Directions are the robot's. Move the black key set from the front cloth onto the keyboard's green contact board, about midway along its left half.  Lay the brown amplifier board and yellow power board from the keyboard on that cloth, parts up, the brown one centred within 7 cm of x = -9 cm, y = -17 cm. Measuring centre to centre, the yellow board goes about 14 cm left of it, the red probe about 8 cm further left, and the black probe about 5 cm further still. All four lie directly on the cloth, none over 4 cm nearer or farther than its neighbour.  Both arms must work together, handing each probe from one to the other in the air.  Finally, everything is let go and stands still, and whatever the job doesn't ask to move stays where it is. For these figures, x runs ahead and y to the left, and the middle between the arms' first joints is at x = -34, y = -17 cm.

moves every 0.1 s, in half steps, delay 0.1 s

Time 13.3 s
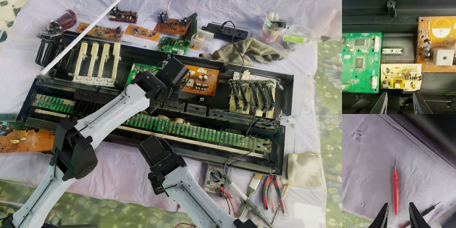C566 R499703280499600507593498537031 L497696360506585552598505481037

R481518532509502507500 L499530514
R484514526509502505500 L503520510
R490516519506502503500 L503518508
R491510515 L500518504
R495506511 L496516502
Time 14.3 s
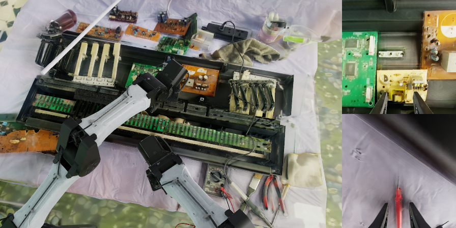C566 R497706283496599511593499537031 L498700362508585552598503480037

L494510499
L496506498
L498506496
L500504496
L498504496
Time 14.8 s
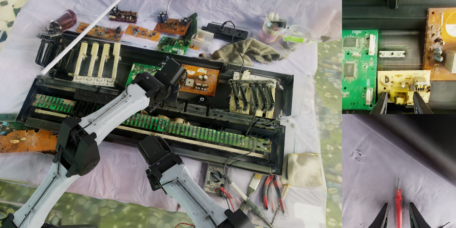C566 R497706284496599511593499536031 L497701362509586551598502480037

hold
hold
hold
L502496500
L500496500
R500502502500500500469 L502496500500500500462
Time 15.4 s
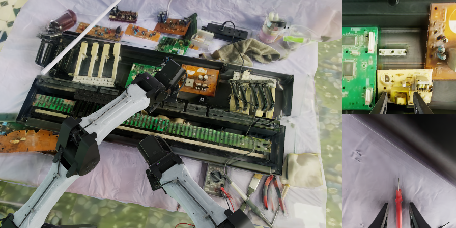C566 R497706284496599511593499536031 L497702362508586550598502480037

R500502500500500500469 L502496500500500500462
R504500500498500498489 L500496500500500500483
R506500497498500498494 L500496500500500500483
R506500497498500498494 L500496500500500500483
R504500498498500498494 L500496500
